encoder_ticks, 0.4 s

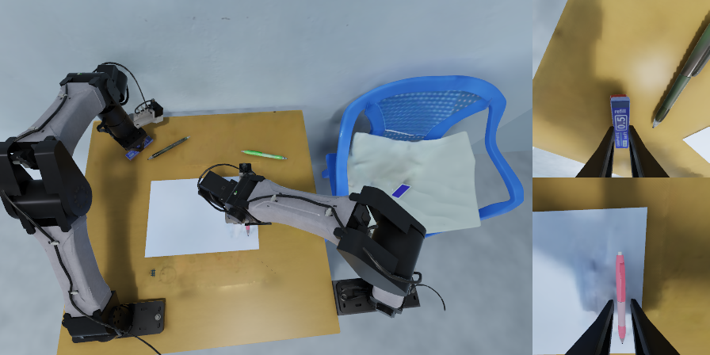R joints 56 116 79 -46 10 57, 238 -2 14, 19 -2 -98, -4 -100 2, 24. L joints -1 136 114 -69 1 45, 455 303 22, -2 0 -100, -73 -69 1, 19. Camera 59 -4 729, 36 -8 -93, -9 -99 5
2687,3371,2942,1519,2167,2701,24,2035,3594,3346,1265,2055,2564,19

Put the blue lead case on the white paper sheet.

2694,3331,2971,1453,2165,2689,24,2031,3560,3357,1224,2056,2548,9
